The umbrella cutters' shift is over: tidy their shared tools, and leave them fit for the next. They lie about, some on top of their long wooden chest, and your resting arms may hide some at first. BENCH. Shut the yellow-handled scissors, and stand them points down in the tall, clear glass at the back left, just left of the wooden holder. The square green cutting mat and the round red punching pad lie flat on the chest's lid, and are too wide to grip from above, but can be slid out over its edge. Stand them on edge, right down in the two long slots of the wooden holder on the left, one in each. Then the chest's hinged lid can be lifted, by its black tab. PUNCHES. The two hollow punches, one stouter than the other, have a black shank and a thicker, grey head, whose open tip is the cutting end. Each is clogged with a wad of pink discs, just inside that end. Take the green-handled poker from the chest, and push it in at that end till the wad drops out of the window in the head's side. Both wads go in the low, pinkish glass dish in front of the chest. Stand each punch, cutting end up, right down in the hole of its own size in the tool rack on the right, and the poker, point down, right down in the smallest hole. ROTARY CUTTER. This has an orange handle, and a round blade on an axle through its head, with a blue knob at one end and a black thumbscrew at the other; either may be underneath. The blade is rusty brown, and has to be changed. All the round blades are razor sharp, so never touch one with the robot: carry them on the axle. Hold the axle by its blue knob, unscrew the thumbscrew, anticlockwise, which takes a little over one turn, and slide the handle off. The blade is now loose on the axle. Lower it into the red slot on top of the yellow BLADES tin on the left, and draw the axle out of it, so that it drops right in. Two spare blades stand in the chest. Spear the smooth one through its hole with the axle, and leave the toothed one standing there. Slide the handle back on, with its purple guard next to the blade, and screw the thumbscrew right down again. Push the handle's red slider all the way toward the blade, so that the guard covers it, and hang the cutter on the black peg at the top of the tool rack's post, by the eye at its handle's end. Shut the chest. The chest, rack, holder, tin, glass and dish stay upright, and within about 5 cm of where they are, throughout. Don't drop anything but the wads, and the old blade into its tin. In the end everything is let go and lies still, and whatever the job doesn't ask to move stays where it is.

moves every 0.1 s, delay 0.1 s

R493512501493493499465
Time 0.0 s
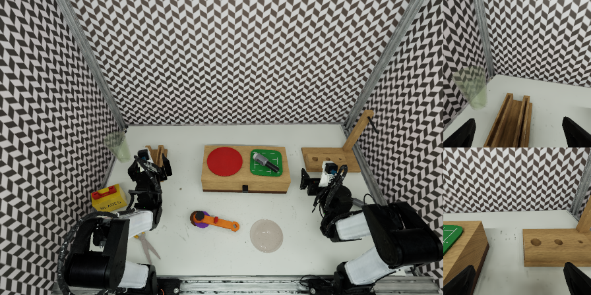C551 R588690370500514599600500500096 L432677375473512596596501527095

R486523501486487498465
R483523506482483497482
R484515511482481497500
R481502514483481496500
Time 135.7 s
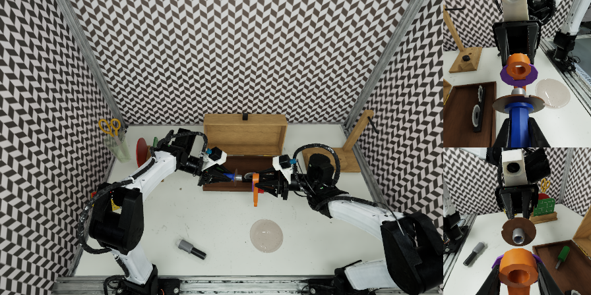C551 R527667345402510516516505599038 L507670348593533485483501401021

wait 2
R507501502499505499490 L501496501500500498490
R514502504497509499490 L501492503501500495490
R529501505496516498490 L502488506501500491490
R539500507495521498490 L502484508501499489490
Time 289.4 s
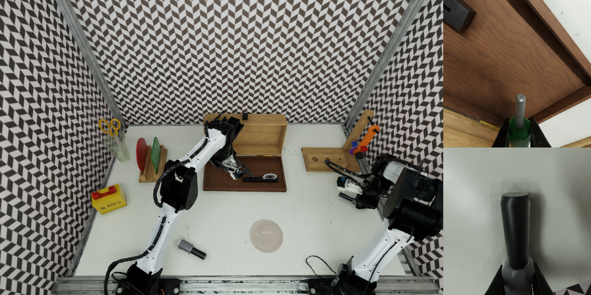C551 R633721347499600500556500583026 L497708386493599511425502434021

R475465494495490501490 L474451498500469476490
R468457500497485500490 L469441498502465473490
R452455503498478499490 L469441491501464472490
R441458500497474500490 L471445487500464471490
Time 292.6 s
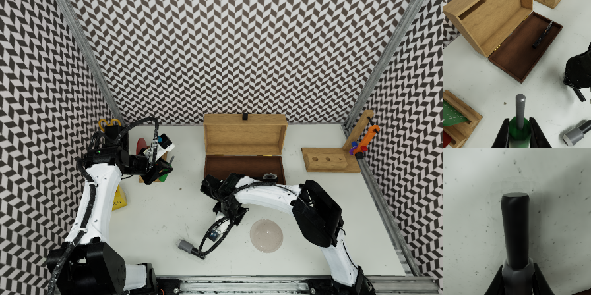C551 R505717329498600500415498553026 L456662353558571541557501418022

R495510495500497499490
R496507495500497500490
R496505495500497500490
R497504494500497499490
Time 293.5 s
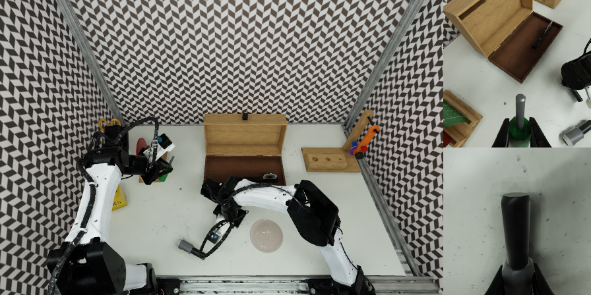C551 R505721329499600500415499552026 L456662353558571541557501418022

R497499497
R498499499
R499498501
R499498501
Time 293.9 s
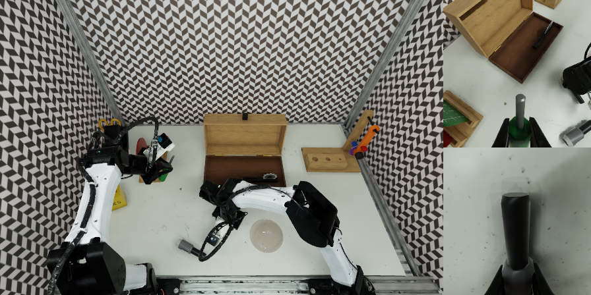C551 R504721328499600500414499551026 L456662353558571541557501418022

R499498501
hold
hold
hold
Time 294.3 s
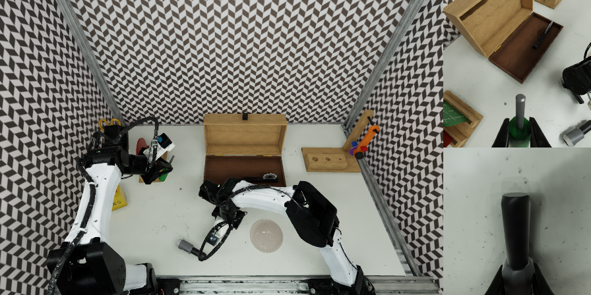C551 R504720328499600500414499551026 L456662353558571541557501418022

hold
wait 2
R500500501500500501526 L505497505497495494490
R500500500500500501526 L510494510495490489490
R501500499500500500522 L518492516491486482490
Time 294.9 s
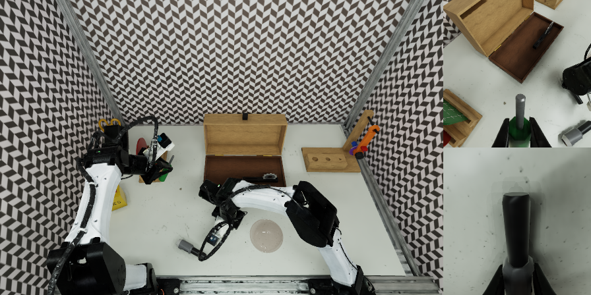C551 R504720328499600500414499550050 L456662354557570542561497421022

R502500499 L526491521488484476490
R505497497499500498500 L535493522483484471490
R508494495498500497500 L541497522479484468490
R506486496 L545499519475485466490
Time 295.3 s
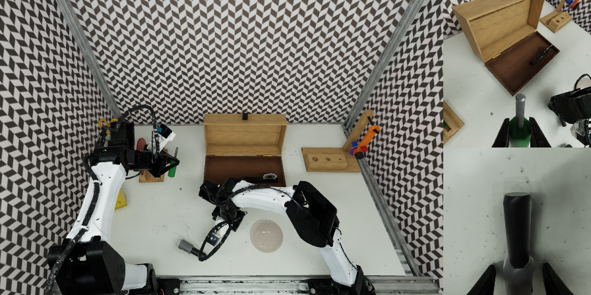C551 R504720328500600499414500550050 L463659358564564543569477432021

R503478498499501499500 L546500516472486466490
R495468502502502505500 L546499513470487466490
R490460504505504510500 L547499511468489467490
R489449503508507518500 L547499506467491468490
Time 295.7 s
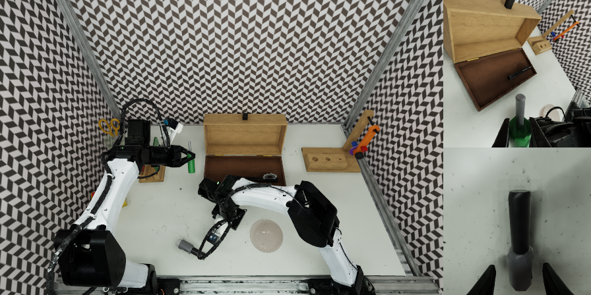C551 R504716328500600499414500551050 L478658363577552537564437456021

R488438503511509525500 L547499504465493470490
R497433496514512531500 L546499499464495472490
R503434490514513535500 L545499497464497474490
R507435488515514538500 L543501493464499477490
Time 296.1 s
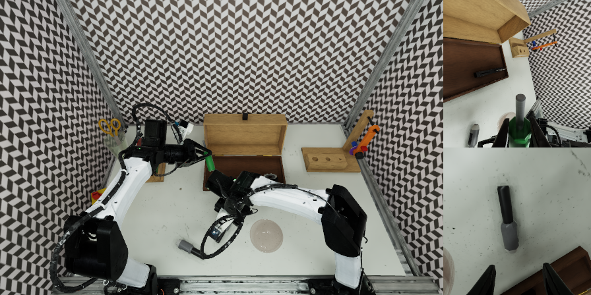C551 R505700327481598511420478556050 L491657363586542528548414482022

R505433490516515540500 L541502491465500479490
R503433498518516542500 L536504489467502482490
R503433504519517543500 L533506488470503485490
R505435515520520543500 L526507489476503489490
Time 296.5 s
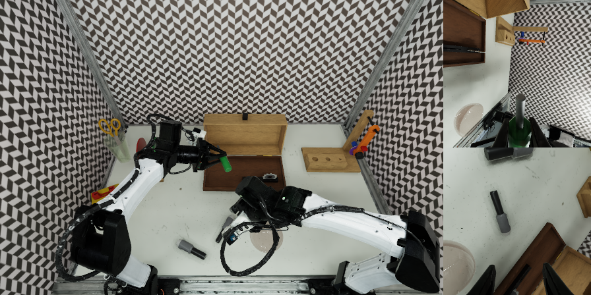C551 R511682321452583529440445558050 L503656360593533517531406513021

R507436523521522543500 L522508490481503491490
R509437529521523543500 L515508492486503494490
R513437531522524542500 L511509494491503495490
R515441530520523540500 L507509496494503497490
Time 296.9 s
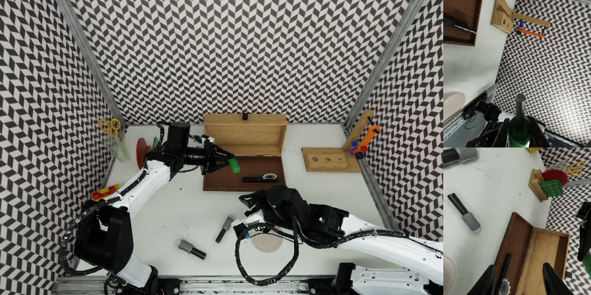C551 R516668325434552555478418552050 L509657357596528510524408531021

R517443528519521539500 L505509497497503498490
R514451526516518534500 L504509498498503499490
R511458524514515530500 L504509498
R506466523511511524500 L504508498
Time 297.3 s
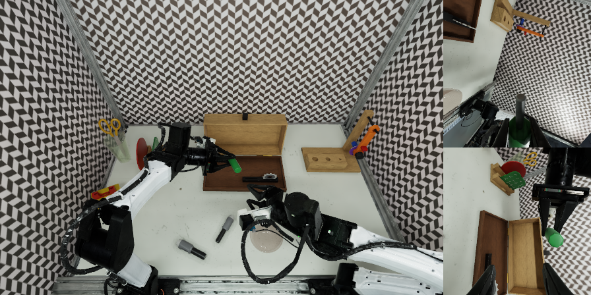C551 R519661330434530569504410543050 L509657357596527509523409533021

R502474522509509519500 L504507498
R498482521506507514500 L503507498
R497486519504505511500 L502505498
R499486516504504510500 L501503499
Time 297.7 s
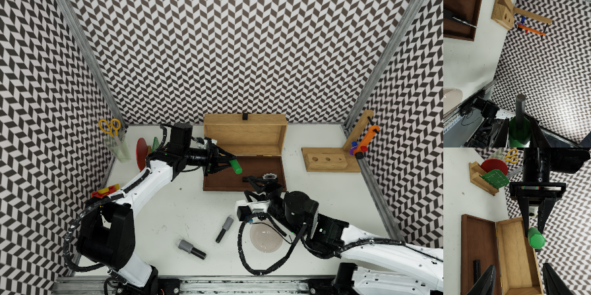C551 R518659336437521574514408538050 L510658357596527507523409534021

R500482513504503510500
R501478509504502510500
R501477507504502510500
R502476506504502510500
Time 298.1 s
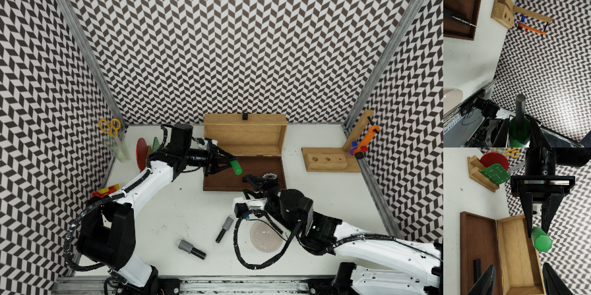C551 R518661338438521576514409538050 L511658357596526506523409533022

R501476505504502510500
R501475505505502510500
R502475505505502510500
R501477504504502510500
R501482503503501508500
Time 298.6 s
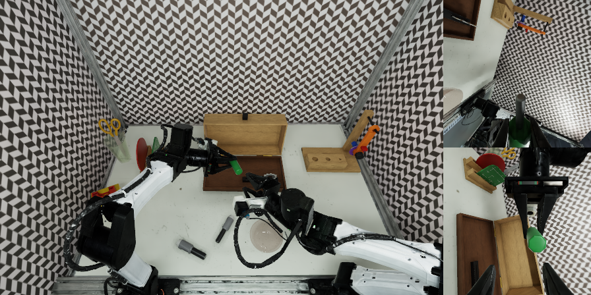C551 R518659339438518576518409536050 L511659356596526506523409533022

R501487501502500505500
R501492501502500503500
R501496499
R501498499
